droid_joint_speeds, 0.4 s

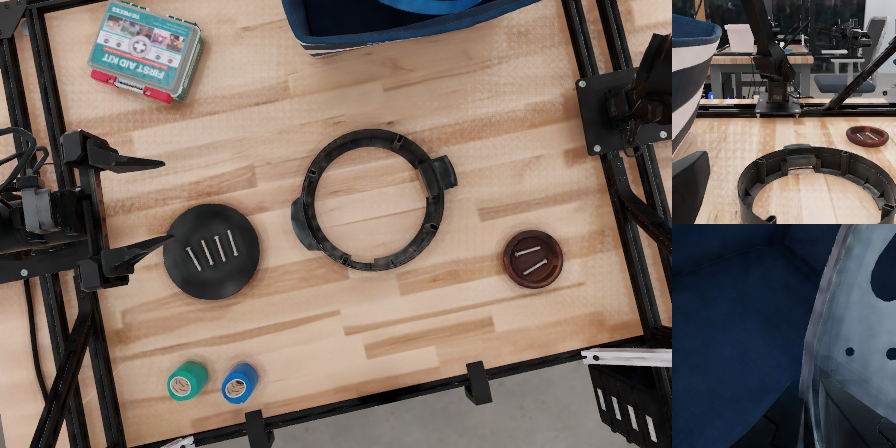R joints -35 115 104 -71 -18 18, 198 -94 159, -18 27 -95, 58 -75 -32, 6. L joints -12 0 -1 3 -10 -1, -22 219 207, -4 -100 3, -100 4 1, 80. Camera -112 29 701, 4 -1 -100, -21 -98 0

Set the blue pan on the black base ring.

[0.12, -0.32, 0.01, -0.04, 0.02, -0.05, 1.00, 0.00, 0.00, 0.00, 0.00, 0.00, 0.00, 0.00]
